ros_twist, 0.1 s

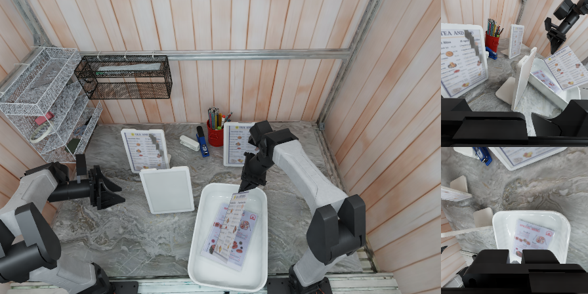R 262 -130 184, 8 41 -91, -22 -88 -42, 0. L 272 278 151, 35 -85 -38, -80 -49 34, 63. Camera -116 -65 877, 63 0 -78, -2 -100 -1

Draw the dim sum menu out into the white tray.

right_twist: {linear: {x: -0.008, y: -0.017, z: -0.033}, angular: {x: -0.14, y: 0.16, z: -0.13}}
right_gripper: {position: 0.000}
left_twist: {linear: {x: 0.000, y: 0.000, z: 0.000}, angular: {x: 0.00, y: 0.00, z: 0.00}}
left_gripper: {position: 0.064}
